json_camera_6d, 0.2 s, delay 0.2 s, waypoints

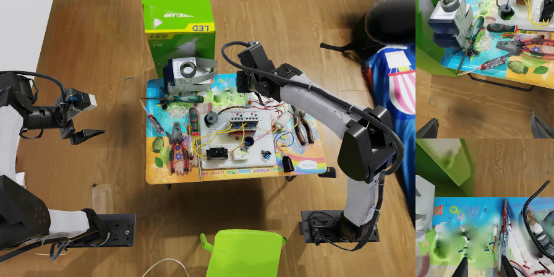R 125 -191 875, -13 -25 96, 99 -7 11, 30. L -313 -63 741, 66 -8 74, 32 93 -18, 91. Camera 854, 1 -34 -94
{"right": {"position": [0.125, -0.191, 0.875], "rotation": [-0.038, -0.965, -0.260, 0.991, -0.070, 0.114], "gripper": 0.030}, "left": {"position": [-0.313, -0.063, 0.741], "rotation": [0.676, -0.356, -0.645, 0.319, 0.931, -0.180], "gripper": 0.091}}

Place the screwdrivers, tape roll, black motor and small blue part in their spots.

{"right": {"position": [0.153, -0.186, 0.912], "rotation": [-0.017, -0.971, -0.238, 0.999, -0.024, 0.025], "gripper": 0.029}, "left": {"position": [-0.313, -0.063, 0.741], "rotation": [0.676, -0.357, -0.645, 0.320, 0.930, -0.180], "gripper": 0.092}}
